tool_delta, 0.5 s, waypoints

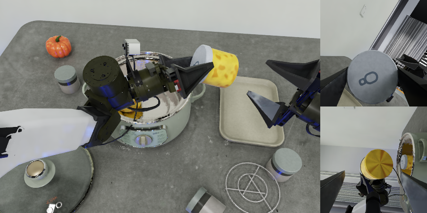R 192 359 328, -81 -10 58, -7 99 7, 89. L 78 347 364, 93 -18 33, 19 -53 -82, 74. Camera 605, 0 80 60, 100 0 0

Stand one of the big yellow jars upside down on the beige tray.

R508495515507496512500 L506513506495514496460
